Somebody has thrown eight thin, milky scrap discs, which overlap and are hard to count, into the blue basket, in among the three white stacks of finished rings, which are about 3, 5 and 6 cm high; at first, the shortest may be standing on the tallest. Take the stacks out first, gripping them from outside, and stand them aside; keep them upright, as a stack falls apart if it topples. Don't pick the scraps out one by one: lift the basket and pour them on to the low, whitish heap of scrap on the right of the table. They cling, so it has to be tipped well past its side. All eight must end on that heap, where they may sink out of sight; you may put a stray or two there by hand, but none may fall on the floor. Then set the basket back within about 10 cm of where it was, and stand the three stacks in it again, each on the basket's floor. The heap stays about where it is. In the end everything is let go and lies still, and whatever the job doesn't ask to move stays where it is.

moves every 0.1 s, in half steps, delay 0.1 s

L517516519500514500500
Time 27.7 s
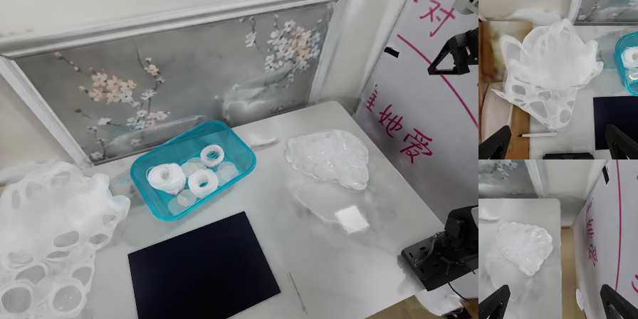C555 R606582369483585550595502530095 L393589292487591540594498534095

L533532539499528502500
L533532538500528500500
L534532546501534503500
L535532555504538501500
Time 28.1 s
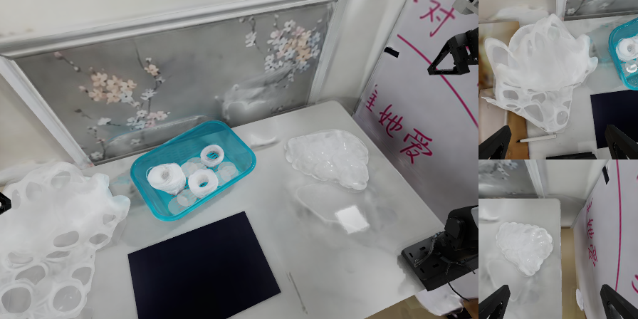C555 R606582369483585550595502530095 L398593296492592539597499522095

L530530547502532501500
L538534554502536501494
L539536557504540501494
L532528546504534501500
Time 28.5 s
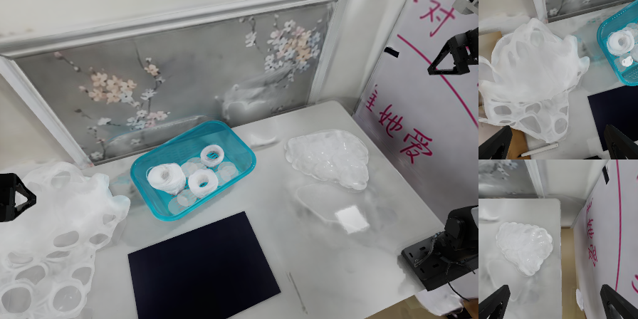C555 R606582369483585550595502530095 L404599303498592539600500505090

L539534552503538499500
L542536555503540499500
L536532547503534499500
L542538549503538499495
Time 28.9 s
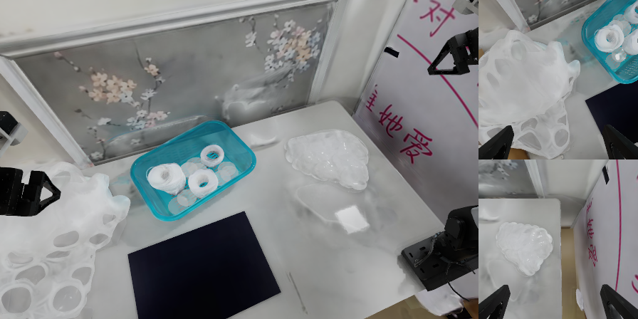C555 R606582369483585550595502530095 L410605311505592538599499487089

L545538552502540501495
L537530545503534499500
L542536549503538499500
L545538552503542499500
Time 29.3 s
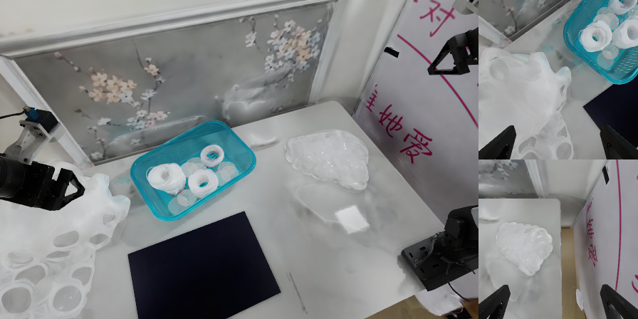C555 R606582369483585550595502530095 L416611317511592536596500471085

L538530543503534499500
L544536548501538498495
L547532553503542499495
L539522546505536498500
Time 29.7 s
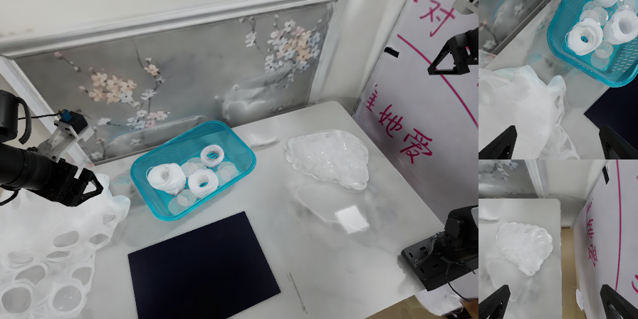C555 R606582369483585550595502530095 L421618323517593531589499455081

L542522554507540498500
L545522557507542498500
L539514550507536498500
L545524552505538498500
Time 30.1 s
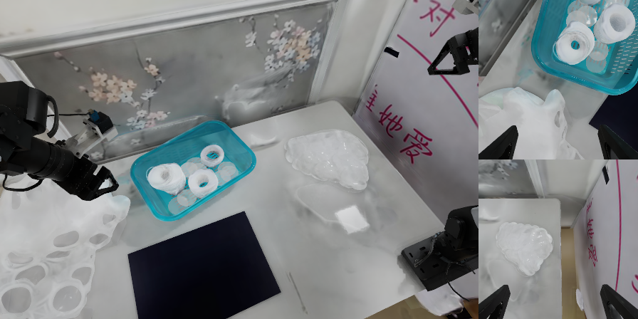C555 R606582369483585550595502530095 L427624331522593528580500440081

L549528552503542497500
L539518546504534495500
L544524543504532495494
L540522536502526494494
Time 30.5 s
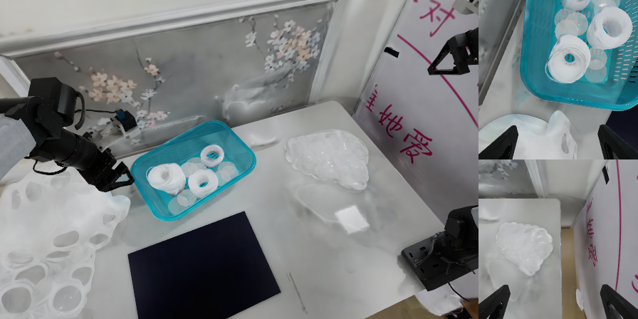C555 R606582369483585550595502530095 L433630337526594524569499428078

L541518540504524495500
L533512533504520495500
L529510525502514494500
L523506523501508496500
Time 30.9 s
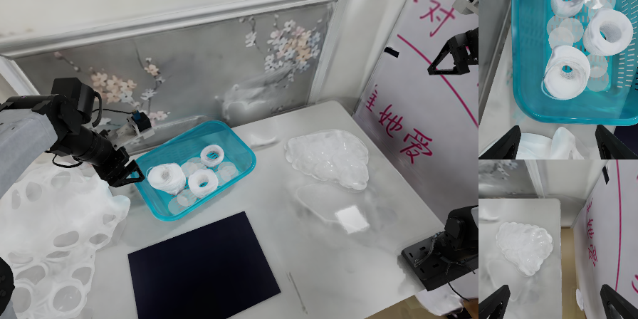C555 R606582369483585550595502530095 L437633342528593522562500422075

L523506523501506496500
L524510521501504496500
L521510518
L519508519
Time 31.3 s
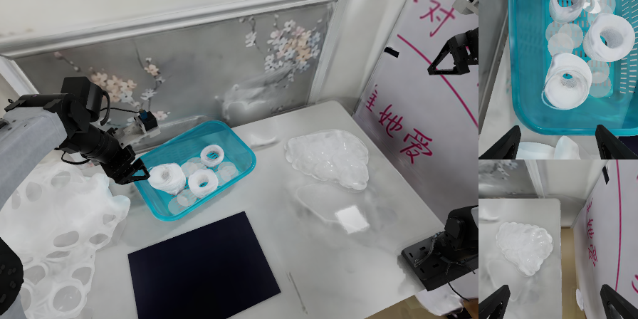C555 R606582369483585550595502530095 L439635344528593522561500420075

L516508521
L516508521
L514506516
L510502512
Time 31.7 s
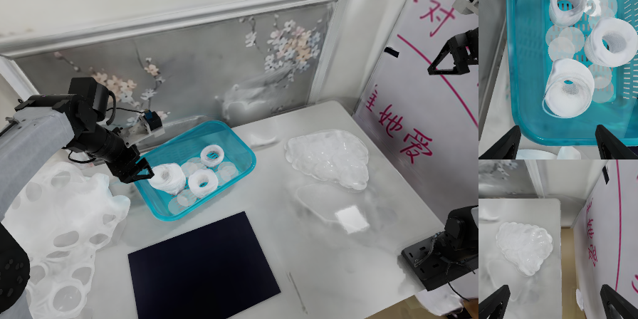C555 R606582369483585550595502530095 L441636346529593522560500420075

L507500509
L507498509
L506500506
L506500506
L506500506
L506500506
L506500506
L506500506
L506500506
L507500505
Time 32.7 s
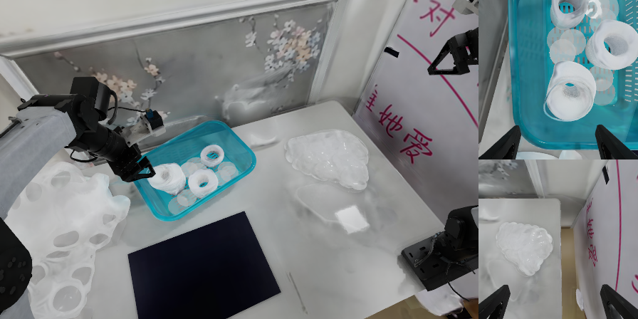C555 R606582369483585550595502530095 L441636347529593523560501420075

L506500500
L505500498
L504500495
L504500495
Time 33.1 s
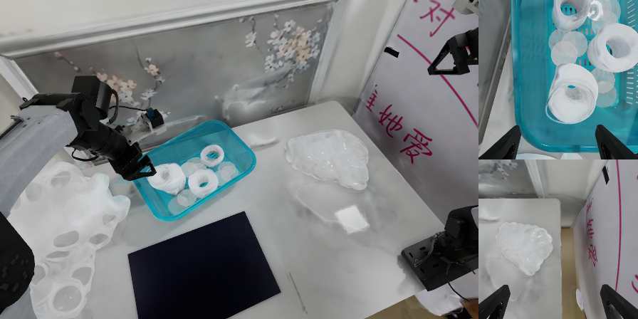C555 R606582369483585550595502530095 L442636348529593523561501421075

L504500495
L504500495
L504500495
L504500495
L504500495
L503500497
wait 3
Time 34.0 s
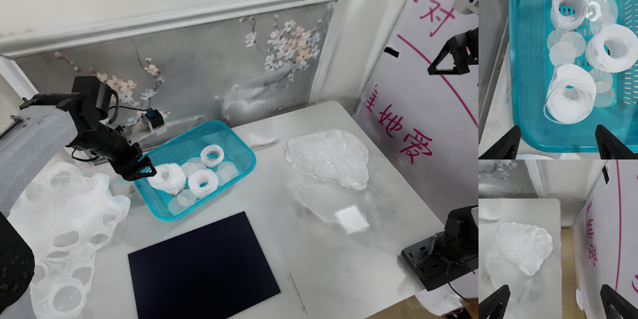C555 R606582369483585550595502530095 L442636347530593522561500420075

hold
L515524499
L531550496500498500500
L542574496500496500500
L544584497
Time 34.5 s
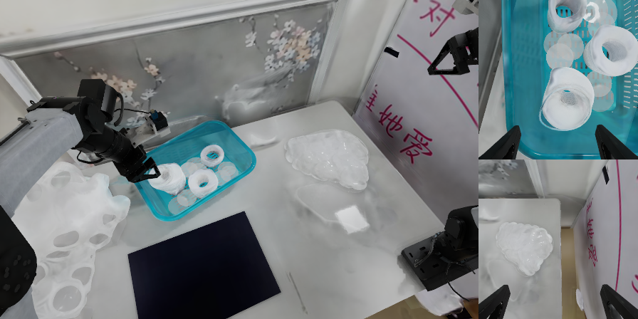C555 R606582369483585550595502530095 L446642345531593520560498420075

L531574513504494501500
L518568526506494502500
L506558525506494502495
L502550518505494504495
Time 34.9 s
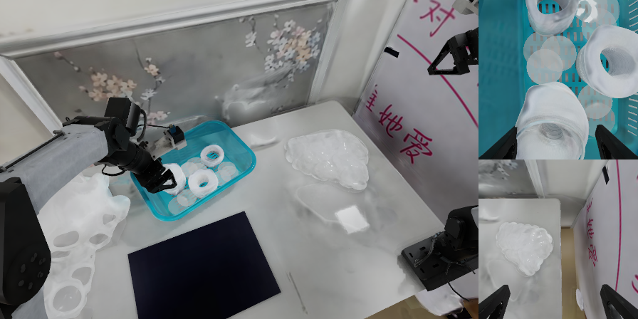C555 R606582369483585550595502530095 L452651347532592521561497421073

L499534508503496503492
L496520505502498505492
L492512504502498505492
L491514501502498505492
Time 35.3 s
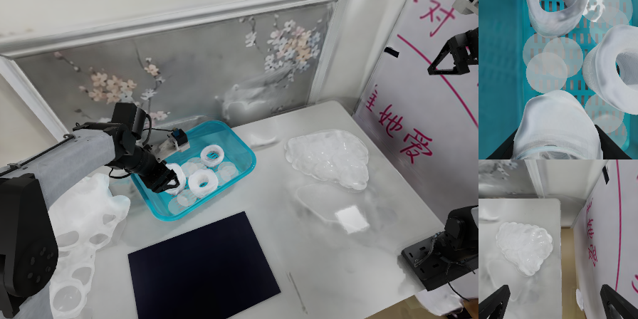C555 R606582369483585550595502530095 L453654348532592522562498421063

L492514499501498504492
L490514498501498504492
L490514498501498504492
L490514498501498504492
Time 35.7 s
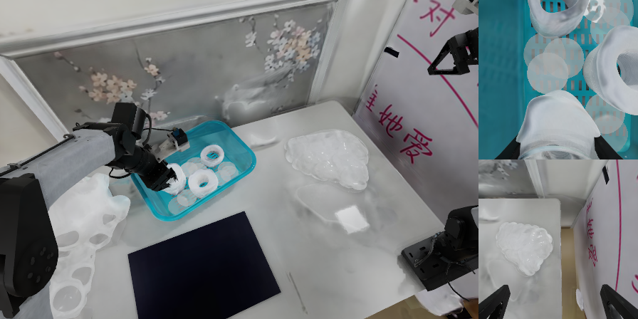C555 R606582369483585550595502530095 L453654348532592522562498421053

L490514498501498504492
L492514499501498504495
L492512499501498504495
L490474498501498504506
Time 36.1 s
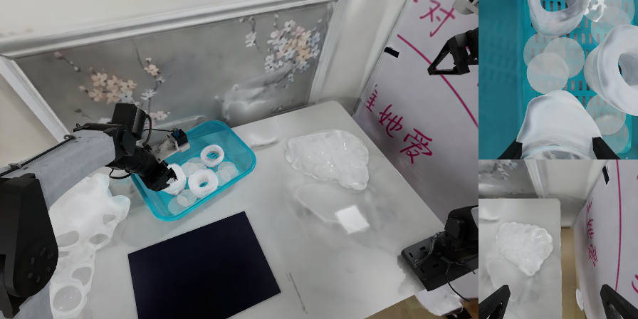C555 R606582369483585550595502530095 L453654348532592523562498421052

L486438497
L485402499
L485372499
L488354498
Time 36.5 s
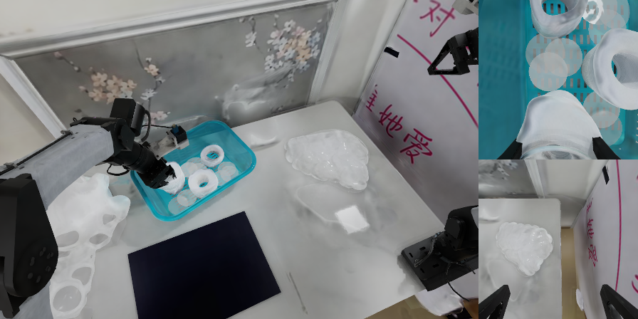C555 R606582369483585550595502530095 L453648349531593521562497422052

L485350488
L485386484
L484426479
L485458477
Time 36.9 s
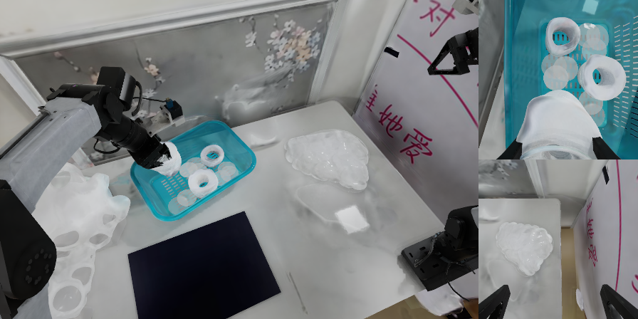C555 R606582369483585550595502530095 L453633350531592523562498422052

L486470484
L486466491
L487466495
L488464498506500502500
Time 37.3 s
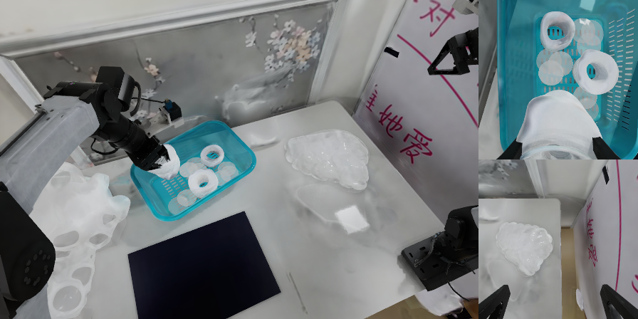C555 R606582369483585549595502530095 L452633349531593520562496422052

L487464500508500503500
L487464500508500503500
L487464502508500501500
L489464502508500501500
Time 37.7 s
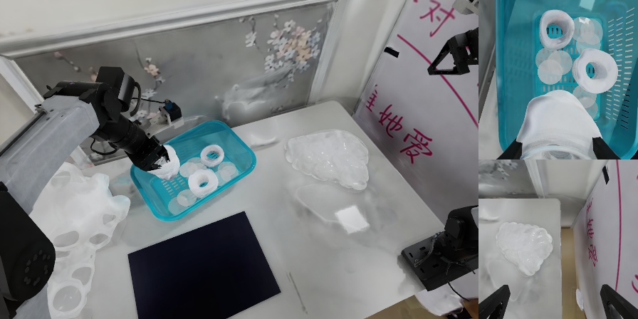C555 R606582369483585549595502530095 L452633348530593519562496422052

L489464502508500501500
L489464502508500501500
L489464502508500501500
L489464502508500501500
L491466501508500501500
L494470500508502501500
L498478499506502502500
L500488500
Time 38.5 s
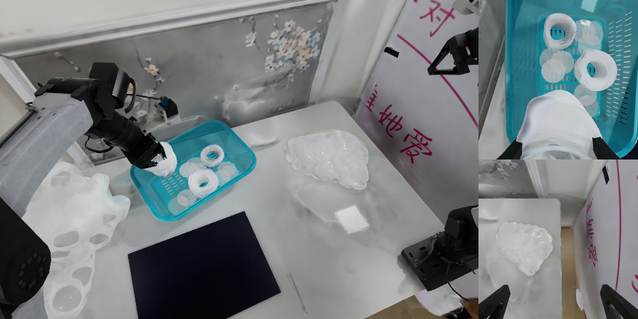C555 R606582369483585549595502530095 L451630348530593522563498422052

L500494500
L500494500
L500494500
L499494502
L500496500
L500496500
hold
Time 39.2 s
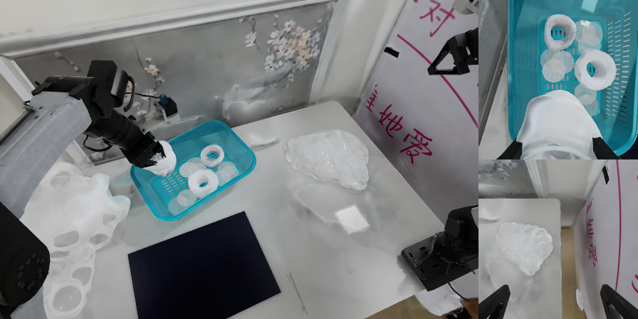C555 R606582369483585549595502530095 L451629348530593522562498422052

hold
L502498471
L505498440
L507498415
L508496441
L510500448
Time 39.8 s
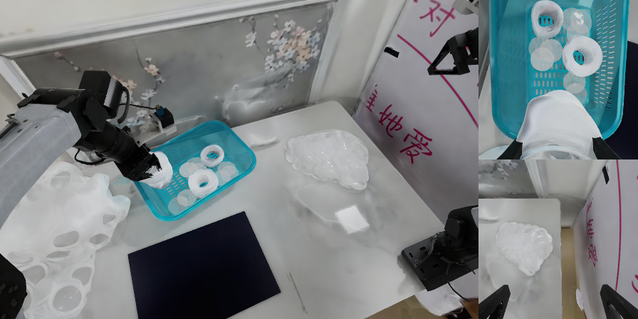C555 R606582369483585549595502530095 L450627337529593521563498422052

L514512443
L515520418
L513512441
L511506445
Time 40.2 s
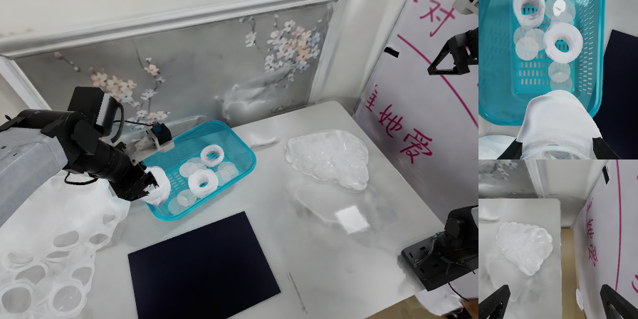C555 R606582369483585549595502530095 L451627325529593522561499421052

L513510441
L513518417
L512514438
L511510440
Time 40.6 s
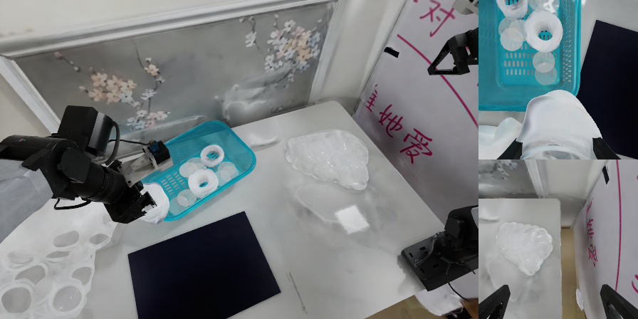C555 R606582369483585549595502530095 L452626314529593523561500421052

L510514436
L512522415494496498500
L510516436
L508520437
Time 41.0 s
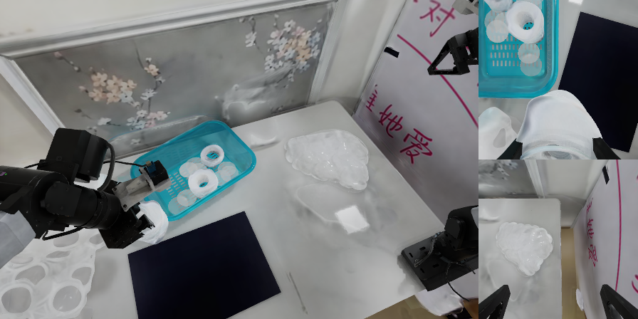C555 R606582369483585549595502530095 L453626304530592525561502421052

L508528431494496500500
L508538412491496501500
L508528437494496500500
L506544447494496500500
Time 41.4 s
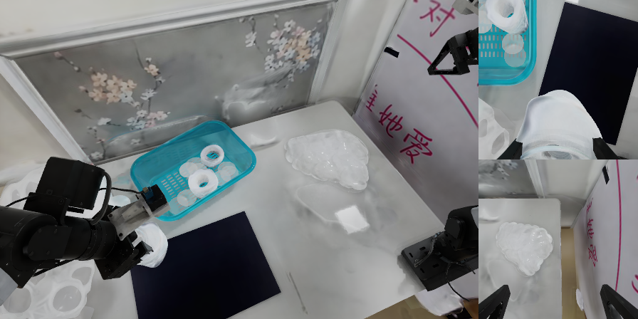C555 R606582369483585549595502530095 L454627292531592526561502421052

L505568451491496501500
L504590442491496501500
L505564462496496501500
L505564481
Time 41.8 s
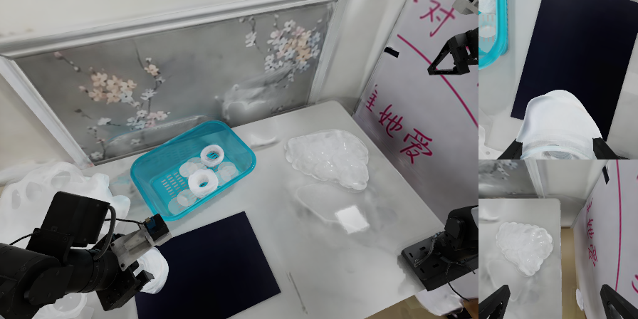C555 R606582369483585549595502530095 L454637283530593522561499421052

L507572492
L505572491
L505572498
L507568511
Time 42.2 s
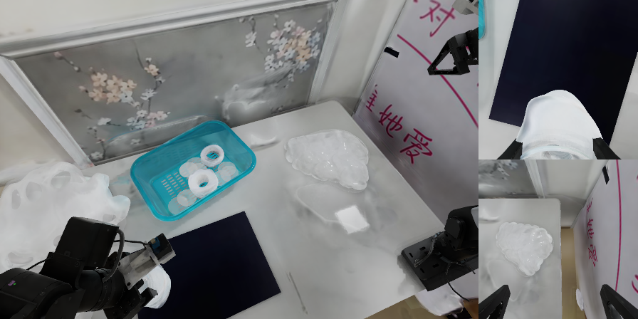C555 R606582369483585549595502530095 L454646280529593522561499421052

L507566511
L504558506
L505534508503498499527
L506522506503498499527
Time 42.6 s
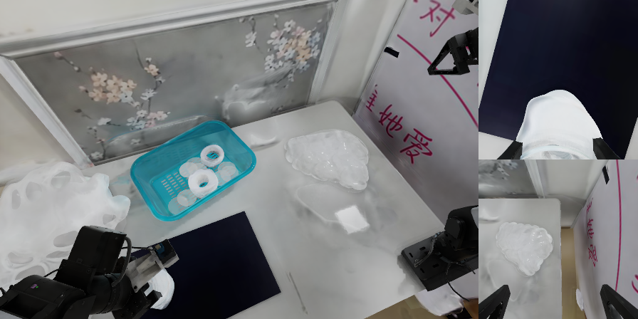C555 R606582369483585549595502530095 L454653281530593524562500421062

L504518501498498499517
L502520494
L502522490493498502500
L502522490493498502500
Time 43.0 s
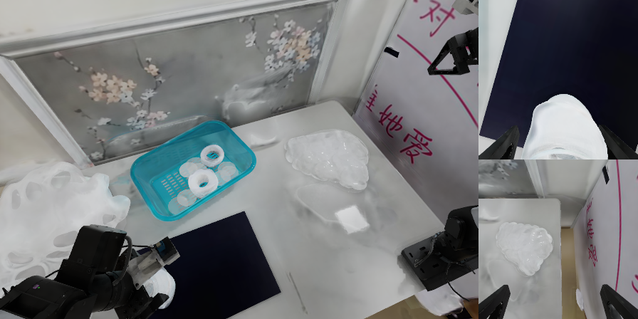C555 R606582369483585549595502530095 L455653283530592526561502421078

L503482503493498502500
L507444517493496502500
L512414543494496500500
L516410557493498502500
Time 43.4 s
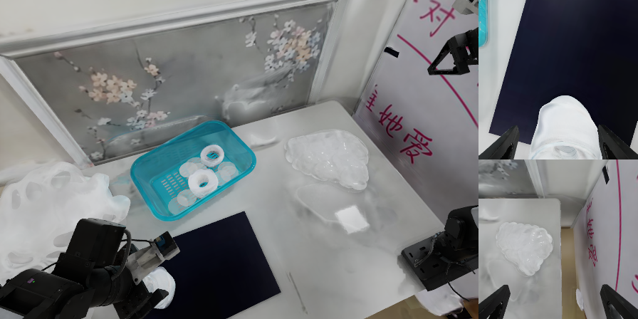C555 R606582369483585549595502530095 L456643288531591529561504421078

L514450556486498503500
L514484554482498504500
L514506550484498503500
L514514560487498502500
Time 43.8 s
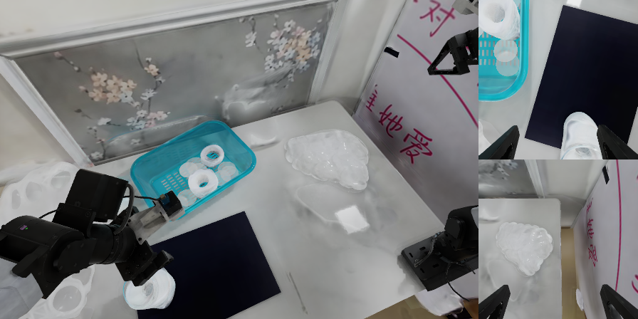C555 R606582369483585549595502530095 L459634299530592526561502421078

L517514572491498501500
L517514576494498500500
L519516577
L520516581
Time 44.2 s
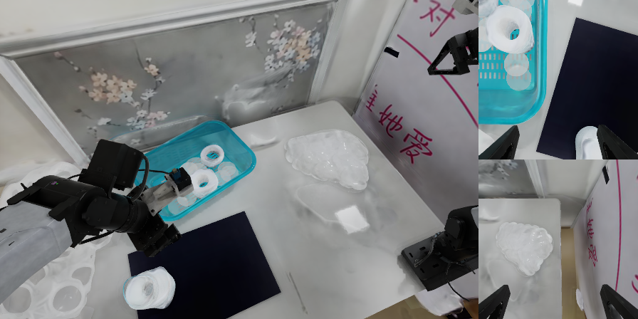C555 R606582369483585549595502530095 L462634310529593524562501422078

L521516582
L523520585
L522522580
L520522575
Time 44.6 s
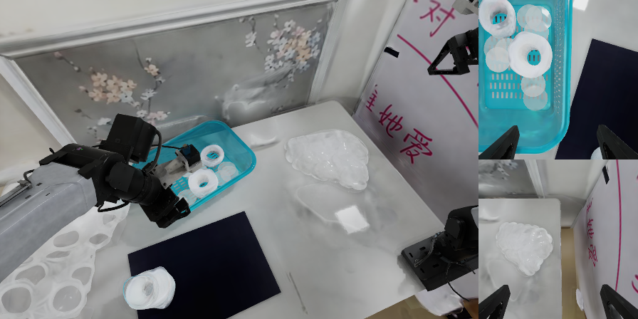C555 R606582369483585549595502530095 L466634325530592526562502422078

L513524547494500500500
L509526535491500501500
L509526529491500501500
L509526533491500501500
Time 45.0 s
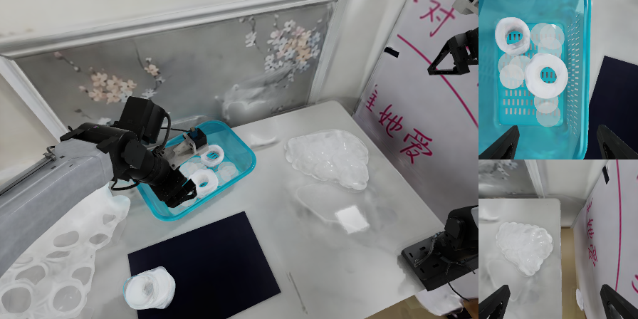C555 R606582369483585549595502530095 L468633333530592526562502422078

L507530528491500501500
L505532521491500501500
L505532517491500501500
L505530517491500501500
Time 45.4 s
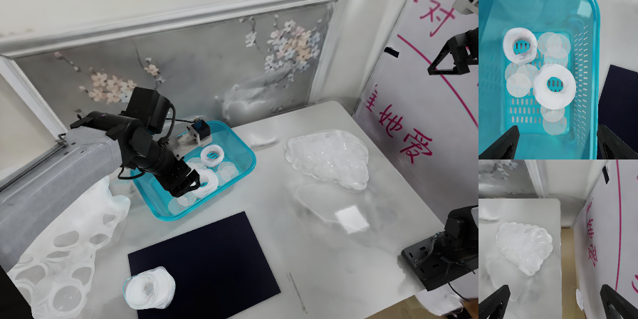C555 R606582369483585549595502530095 L469633338530592526562502422078

L505530517491500501500
L503532516491500501500
L502532513491500501500
L502534507491500501500
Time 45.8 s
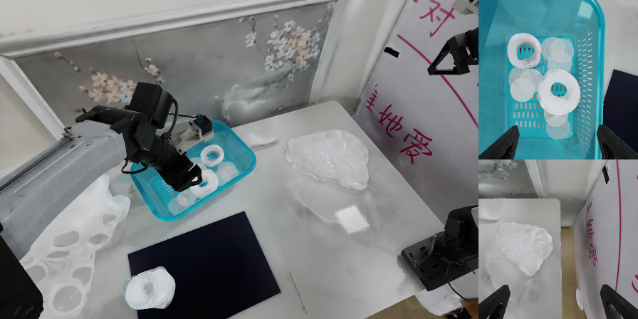C555 R606582369483585549595502530095 L470633340530592526562502422078

L501532503491500501500
L500532500491500501500
L500532500491500501500
L502532501491500501500
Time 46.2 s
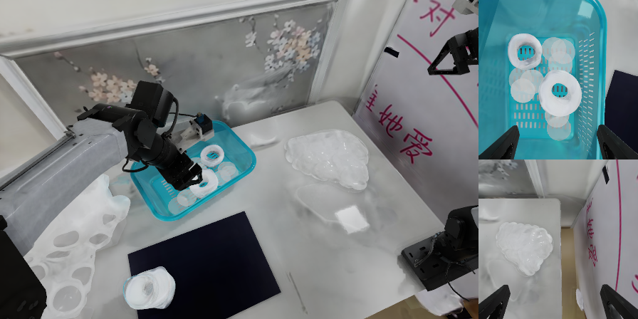C555 R606582369483585549595502530095 L470633341530592526562502422078

L500532500491500501500
L499532502491500501500
L500532500492500499500
L501532503494500500500
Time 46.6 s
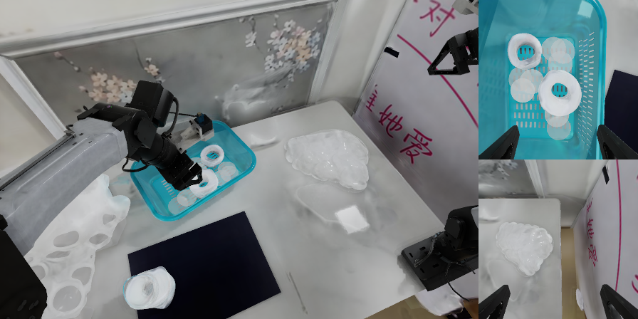C555 R606582369483585549595502530095 L469633341530592526562502422078

L502532501494500500500
L502532501494502500500
L502532501494502500500
L502532501494502500500
L502532501492500499500
L502532501492500499500
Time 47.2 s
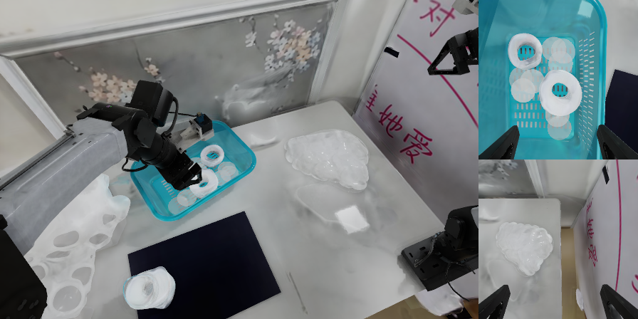C555 R606582369483585549595502530095 L469633341529592526562502422078

L502530501494500500500
L502524501
L502520501
L502520501
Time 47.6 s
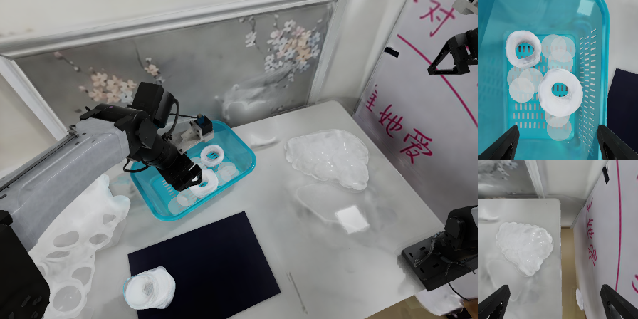C555 R606582369483585549595502530095 L469635341529592525562501422078

L502520501
L502520501
L502520501
L504520501
L502516501
L503508499
L503504499
